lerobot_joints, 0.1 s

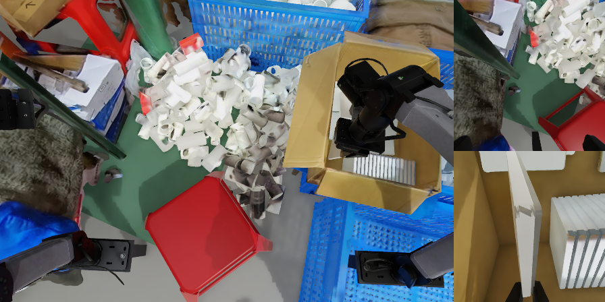R joints 27 105 91 -83 -5 40, 267 -241 126, -16 2 -99, -22 -97 2, 10. L joints 13 76 99 -83 7 11, 277 447 311, 50 0 -87, 2 -100 1, 92. Camera 46 27 794, 31 3 -95, 4 -100 -2
{"right_j1.pos": 27.3, "right_j2.pos": 105.2, "right_j3.pos": 91.3, "right_j4.pos": -83.3, "right_j5.pos": -4.6, "right_j6.pos": 40.1, "right_grip.pos": 11, "left_j1.pos": 13.4, "left_j2.pos": 75.9, "left_j3.pos": 99.2, "left_j4.pos": -83.3, "left_j5.pos": 7.4, "left_j6.pos": 10.5, "left_grip.pos": 100}

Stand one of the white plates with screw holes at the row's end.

{"right_j1.pos": 29.3, "right_j2.pos": 106.5, "right_j3.pos": 92.7, "right_j4.pos": -90.4, "right_j5.pos": -2.3, "right_j6.pos": 38.4, "right_grip.pos": 0, "left_j1.pos": 13.4, "left_j2.pos": 75.9, "left_j3.pos": 99.2, "left_j4.pos": -83.3, "left_j5.pos": 7.4, "left_j6.pos": 10.5, "left_grip.pos": 100}
